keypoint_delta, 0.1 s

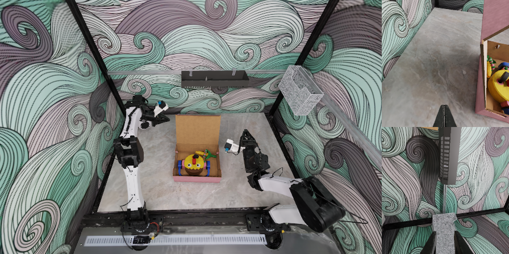R 276 627 494, 1 -22 97, -4 -97 -22, 20. L -144 674 630, 84 51 20, 25 -3 -97, 0. Camera 890, -1 76 65, 100 1 0

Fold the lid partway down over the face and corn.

R504500495500502502501493499 L500502499499501502499501502
